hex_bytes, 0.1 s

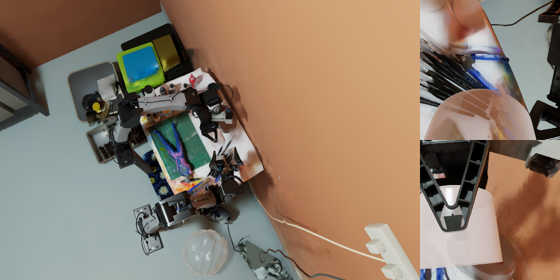R 68 1280 302, -8 2 100, 94 -33 8, 92. L 27 1280 372, 43 65 -63, -9 -67 -74, 64. Camera 1450, 0 96 27, 100 0 0

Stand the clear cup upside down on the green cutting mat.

81C80D80C7FF7EE89B0007697997EA8C17AF7FD54B
